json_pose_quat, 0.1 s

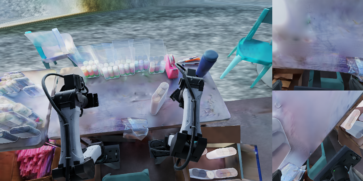R 179 -276 200, 7 -11 -99, -81 -59 1, 91. L 221 220 265, 40 3 -91, 8 -100 0, 91. Camera -148 -11 941, 52 -3 -85, -10 -99 -3
{"right": {"position": [0.179, -0.276, 0.200], "rotation": [0.033, 0.891, -0.450, 0.054], "gripper": 0.091}, "left": {"position": [0.221, 0.220, 0.265], "rotation": [0.009, -0.978, -0.040, -0.206], "gripper": 0.091}}

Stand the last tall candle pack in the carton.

{"right": {"position": [0.200, -0.263, 0.228], "rotation": [0.051, 0.891, -0.442, 0.090], "gripper": 0.092}, "left": {"position": [0.212, 0.235, 0.272], "rotation": [0.012, -0.974, -0.053, -0.219], "gripper": 0.092}}
